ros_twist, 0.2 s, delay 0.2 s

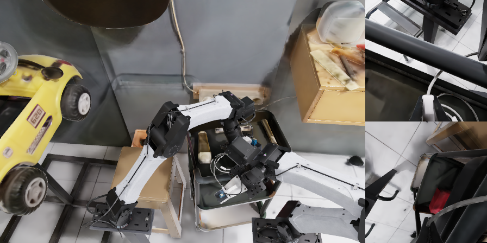R 112 -115 77, 11 20 -97, 78 59 20, 2. L 211 -140 68, -53 -40 -75, -62 79 2, 13. Camera -247 -16 887, 60 11 -79, 10 -99 -6

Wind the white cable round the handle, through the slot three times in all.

right_twist: {linear: {x: -0.036, y: -0.013, z: 0.009}, angular: {x: 0.00, y: 0.00, z: -0.02}}
right_gripper: {position: 0.017}
left_twist: {linear: {x: 0.001, y: -0.001, z: -0.005}, angular: {x: 0.00, y: 0.00, z: 0.00}}
left_gripper: {position: 0.000}
